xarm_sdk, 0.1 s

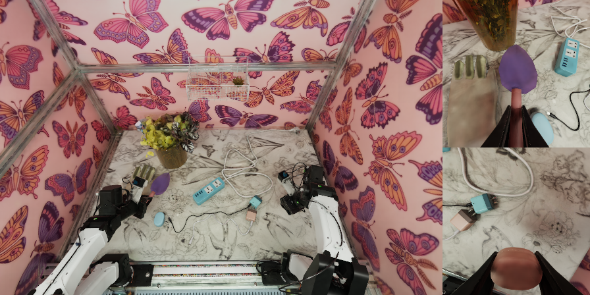R 231 -329 110, 33 12 -93, 46 -89 5, 57. L 259 248 98, 67 -34 -66, -43 -90 4, 18. Camera -120 -58 888, 63 0 -77, -1 -100 -1
right.set_servo_cartesian([230.6, -328.6, 110.1, 177.1, -20.7, 28.4])
right.set_gripper_position(513)
left.set_servo_cartesian([258.5, 247.6, 97.5, 176.7, -48.6, -22.8])
left.set_gripper_position(163)

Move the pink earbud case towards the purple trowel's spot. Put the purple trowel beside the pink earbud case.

right.set_servo_cartesian([218.4, -345.6, 93.5, 180.6, -19.8, 31.4])
right.set_gripper_position(338)
left.set_servo_cartesian([267.5, 226.0, 119.5, 179.2, -51.9, -28.1])
left.set_gripper_position(0)
